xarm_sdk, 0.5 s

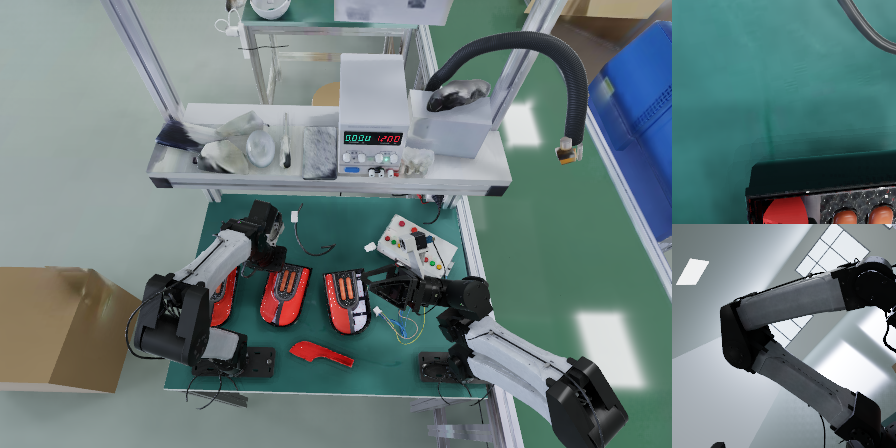R 110 -36 304, -1 95 30, 62 24 -74, 54. L 242 200 68, 14 -14 -98, -19 -97 11, 18. Camera -147 31 971, 50 1 -86, 2 -100 1
right.set_servo_cartesian([109.8, -36.1, 303.8, -68.0, -36.7, -13.1])
right.set_gripper_position(486)
left.set_servo_cartesian([242.2, 200.5, 67.9, 173.3, -9.4, -10.2])
left.set_gripper_position(164)

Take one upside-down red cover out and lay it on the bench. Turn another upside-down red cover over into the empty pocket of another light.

right.set_servo_cartesian([109.9, -36.2, 304.0, -67.9, -36.7, -13.2])
right.set_gripper_position(490)
left.set_servo_cartesian([219.2, 181.6, 131.2, 167.8, -12.7, -11.7])
left.set_gripper_position(111)
